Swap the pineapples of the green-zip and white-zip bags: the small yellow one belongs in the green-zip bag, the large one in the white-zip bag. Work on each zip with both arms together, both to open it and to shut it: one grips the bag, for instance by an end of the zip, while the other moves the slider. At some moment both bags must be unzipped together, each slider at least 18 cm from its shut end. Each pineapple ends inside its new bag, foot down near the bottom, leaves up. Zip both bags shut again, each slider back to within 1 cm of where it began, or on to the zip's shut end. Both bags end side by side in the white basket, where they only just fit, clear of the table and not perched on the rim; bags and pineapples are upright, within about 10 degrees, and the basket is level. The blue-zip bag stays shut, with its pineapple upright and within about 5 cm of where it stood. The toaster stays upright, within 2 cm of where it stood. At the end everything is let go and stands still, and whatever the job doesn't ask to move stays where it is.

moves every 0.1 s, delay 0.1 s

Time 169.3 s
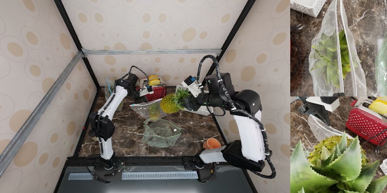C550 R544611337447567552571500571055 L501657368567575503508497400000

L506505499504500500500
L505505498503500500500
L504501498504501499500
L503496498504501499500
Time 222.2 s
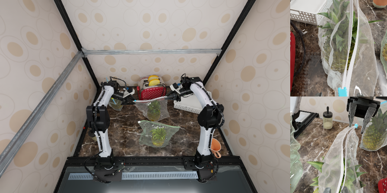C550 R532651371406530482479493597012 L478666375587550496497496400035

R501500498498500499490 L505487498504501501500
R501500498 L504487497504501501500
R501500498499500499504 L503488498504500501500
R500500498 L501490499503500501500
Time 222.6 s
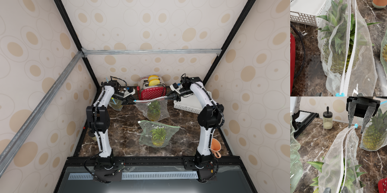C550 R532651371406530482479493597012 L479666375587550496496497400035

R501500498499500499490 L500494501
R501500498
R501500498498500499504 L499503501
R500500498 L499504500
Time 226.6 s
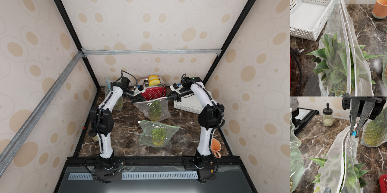C550 R533652371407533482480495598012 L497660374587549494495497400009

R498496499 L532479499504498502500
R498496500 L535478499504498502500
R497496500500499503490 L537479500504498502500
R497497501 L533481500504498502500
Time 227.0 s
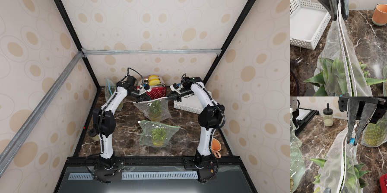C550 R533651371407533482480495598012 L508657373587549494495497400009

R498498501500500502504 L531483502504498501500
R499500502 L528486503503498501500
R500501503 L526488504503498501500
R500501503 L523489504503498501500
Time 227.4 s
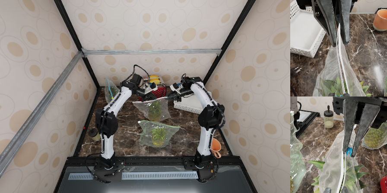C550 R532650370407532482479495598012 L517653372587549494495497400009

R500501503 L519491504504498501500
R500501503 L516492504504498501500
R500502503 L514493504504498501500
R500502503 L514493504503498501500
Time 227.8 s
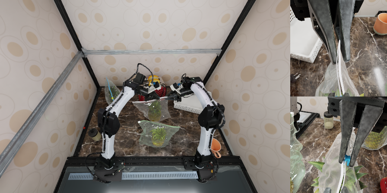C550 R532650370407531482479495598012 L522651372587549494495497400009

R500502503 L513494504503498501500
R500502503 L513494504504498501500
R500503503 L511495504504498501500
R500503503 L509495504504498501500
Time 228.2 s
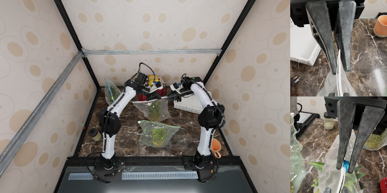C550 R532650370407531482479495598012 L524650372587549495495497400009

R500503502 L507496504504498501500
R500503503 L506497504504498501500
R500503503 L505497504504499501500
R500503503 L504497504503499501500
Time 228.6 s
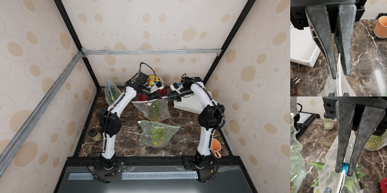C550 R532650370406530482479495598011 L525650372587549495495497400009

R500503503 L504497504504499501500
R500503502 L503497504503498501500
R500503502 L501498504503498501500
R500503502 L500498504503499501500
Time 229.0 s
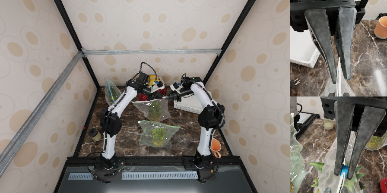C550 R532650370406530482480495598011 L527649372587549495496498400009

R500502502 L499498504
R500502502 L499498503
R501502502 L498499503
R501502501 L498499503
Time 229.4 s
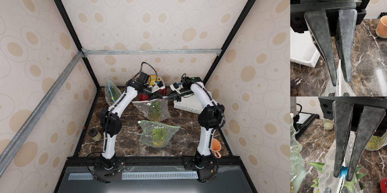C550 R532650371406530482480495598011 L527649372586550496496499400009

R500502501 L498499503
R501502501 L499499502
R501502501
hold
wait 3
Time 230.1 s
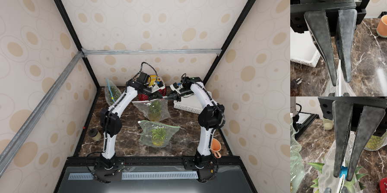C550 R532650371406530482480495598011 L527649372586550496496500400009

hold
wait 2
L500498500
R500501500501499499524 L500498500500500499527
R500501500500499499524 L500498500500500499527
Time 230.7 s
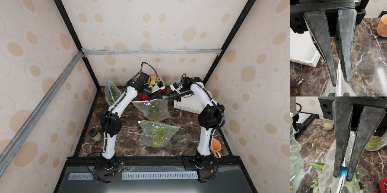C550 R532651371406530482480495598015 L527649372586550497496501400015

R509481502499506499515 L485483499498499500514
R518460503497513500500 L469469497497499501500
R519452497497516499500 L457467493496497500500
R518447491501516499500 L454478484493496500500
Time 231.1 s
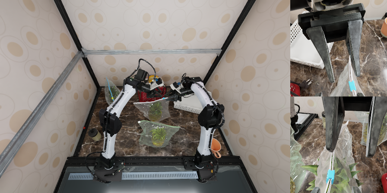C550 R534649372406531485485501599034 L523641375587549502498508400035

R511454485501513499500 L458493475489496501500
R504471479501510497500 L461490469491495499500
R499487474500508495500 L461484467494494497500
R497495468501507494500 L458483467495492495500
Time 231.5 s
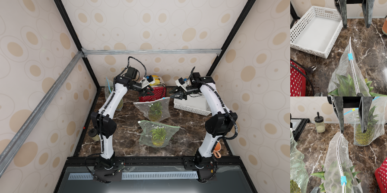C550 R538638367406534497498503600034 L509638373586550506505504400035

R494493464504506493500 L459481470497492494500
R493491463506506493500 L460484472497491494500
R493491464506506493500 L462486474496491494500
R496492478506505496500 L476492479495495495500
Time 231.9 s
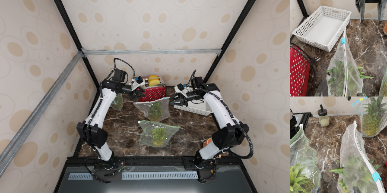C550 R537640354409542500502506600034 L494633367587547517516506401035

R496494479505506496500 L476492479495495495500
R495497477504506495500 L473493477494494495500
R494498467504506494500 L463494474494492494500
R496492476506505497500 L474493475494495495500
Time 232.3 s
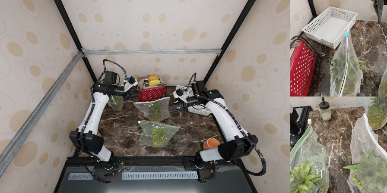C550 R535641344413548502506507600034 L484630364586544525525506403035

R497491477506506497500 L476493472494496495500
R495494477505506496500 L475495472494495495500
R494498471504506495500 L469496471493494494500
R496494479505506497500 L476497473493496495500
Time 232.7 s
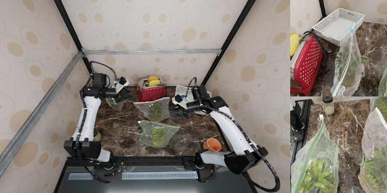C550 R534641334416554505509506599034 L473626361584542534534507406035

R498493484505506498500 L484497473494498494500
R497494489505506499500 L488499475493499494500
R496496489504505499500 L487498476494498494500
R497493490505505500500 L490498477494499495500
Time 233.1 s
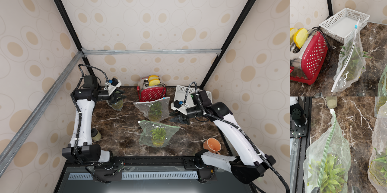C550 R533642326420559507512505599034 L465625357583540539540506409035

R498491493506505501500 L493498478494500495500
R498491495506504502500 L496497480495500495500
R497491496506504502500 L497496481495500494500
R497491497506504503500 L498495482496500494500
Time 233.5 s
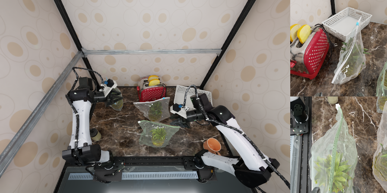C550 R533643322422562508514505599034 L460624355582540541543505410035

R496490497506503503500 L498494482496500495500
R497489497506503503500 L499494482496500495500
R497489500506503504500 L502494483496500495500
R497488502506502505500 L504496484496501494500
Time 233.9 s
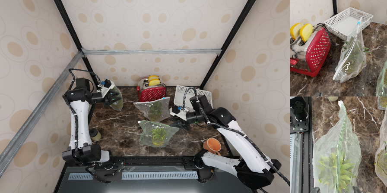C550 R532644320424564509516505599034 L458624354581540543544505411035

R498488503506502505500 L506497485496501495500
R497488503506502505500 L506497486496501495500
R497488503506501505500 L506497486495501495500
R497488503506501505500 L506498487495501495500
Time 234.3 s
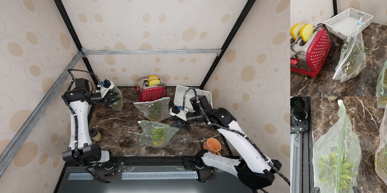C550 R532644319424564510517505598034 L457623353581539543545505411035

R497489503506501505500 L505499489496501495500
R497492503505500504500 L503500493497501496500
R497495503503500502500 L502502497497500498500
R498498502 L500503500497500499500
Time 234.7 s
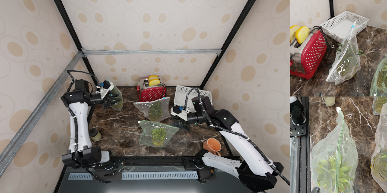C550 R532641320422561513518501598034 L459622350583537541544502410035

L499503501
L499502501
L499502502
L499501503
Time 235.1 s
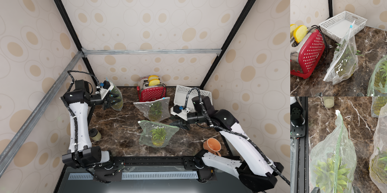C550 R532640320421560514517500598034 L459622350583537540544500410035

L499501503
L499501503
hold
hold
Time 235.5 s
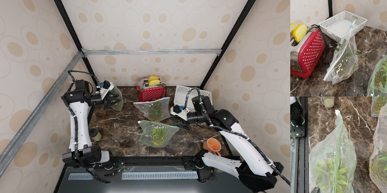C550 R532641320421560514518500598034 L459623350584538540544499410035

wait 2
R490511501
R480520503
R479521504
R480517508
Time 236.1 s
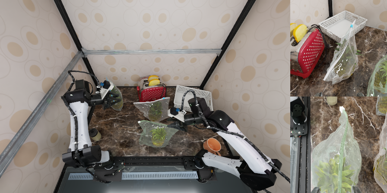C550 R528646319422562511515502599034 L459623350584538540544499410035

R481511511503503503500
R481510510503502503500
R484508510502502503500
R486505509502502503500
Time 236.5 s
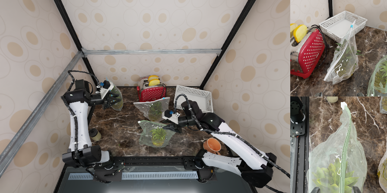C550 R523652320422562511515502599034 L459623350584538540544499410035

R489504508502502503500
R490503506502502502500
R491503506502502502500
R491504505
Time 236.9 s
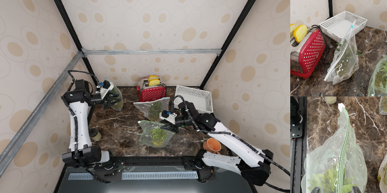C550 R520654321422561512516501599034 L459623350584538540544500410035

R492504505
R493504505
R494501505
R496500504
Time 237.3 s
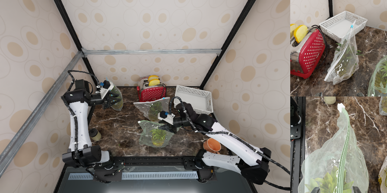C550 R518656321422561512516501599034 L459623350584538540544500410035

R497499503
R498499503
R499500503
R499500502
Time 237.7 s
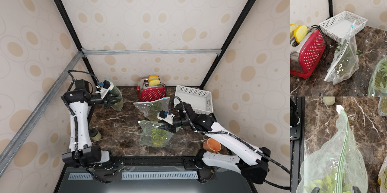C550 R517656322422561513517500599034 L459623350584538540544500410035

R499500502
R500499502
hold
hold
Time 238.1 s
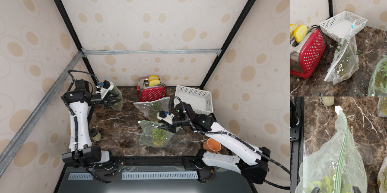C550 R517656322421560514517500599034 L459623350584538540544500410035

R500500501500500500465
R500500500500500500465
R500500500500500500486
hold
